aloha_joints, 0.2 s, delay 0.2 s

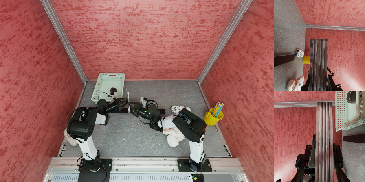R joints 46 115 51 66 -15 90, 338 104 180, 49 87 2, 1 2 -100, 53. L joints -7 106 35 70 53 -90, 386 121 174, 50 -87 0, 0 0 100, 26. Camera -118 47 899, 63 0 -78, 0 -100 0
[-0.121, 1.846, 0.615, 1.227, 0.922, -1.567, 0.27, 0.795, 2.013, 0.887, 1.148, -0.256, 1.577, 0.56]

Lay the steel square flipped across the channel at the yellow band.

[-0.121, 1.846, 0.615, 1.227, 0.922, -1.567, 0.00, 0.793, 2.018, 0.891, 1.134, -0.253, 1.577, 0.55]
